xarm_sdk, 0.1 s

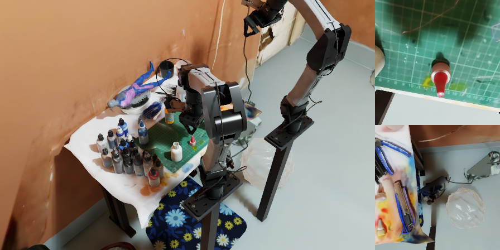R 269 -255 302, 44 0 -90, 0 -100 0, 92. L 196 115 95, 0 0 -100, 31 -95 0, 39. Camera -404 688 1018, 50 -45 -74, -67 -74 0
right.set_servo_cartesian([268.8, -255.3, 301.9, -179.8, -26.2, -0.3])
right.set_gripper_position(849)
left.set_servo_cartesian([196.2, 115.5, 95.0, 179.9, 0.1, 18.2])
left.set_gripper_position(360)

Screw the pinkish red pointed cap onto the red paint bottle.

right.set_servo_cartesian([268.9, -255.2, 302.2, -179.8, -26.3, -0.3])
right.set_gripper_position(850)
left.set_servo_cartesian([196.6, 115.8, 90.0, 179.9, 0.3, 18.8])
left.set_gripper_position(368)
